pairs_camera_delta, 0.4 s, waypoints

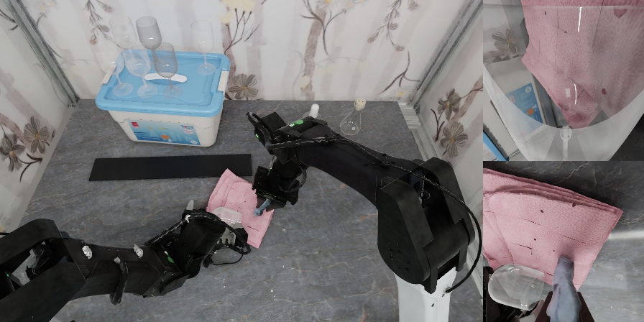R 54 106 717, -28 65 71, 94 35 6, 21. L -99 131 736, 4 -35 93, -15 92 35, 6. Camera 712, -1 -58 -81

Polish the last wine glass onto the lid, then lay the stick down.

R: position x=+4 y=+14 z=+6 rotation rx=-2.5 ry=+2.0 rz=-1.4 grip=-21 | L: position x=-6 y=-39 z=+45 rotation rx=-1.7 ry=-4.6 rz=-4.1 grip=-6
